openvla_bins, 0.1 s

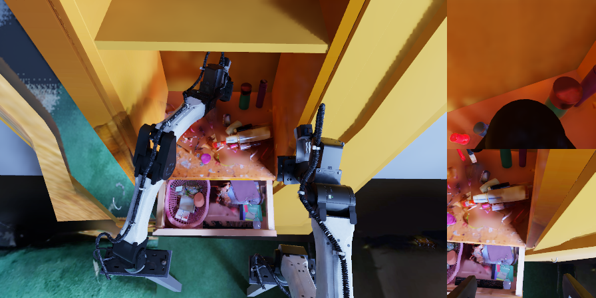R 193 32 718, -7 -26 96, 100 -5 6, 75. L 5 -254 1014, 30 -44 85, 94 31 -17, 43. Camera 895, 2 -54 -84

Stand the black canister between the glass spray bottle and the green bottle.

128 128 128 128 128 128 204 131 131 136 128 126 124 86
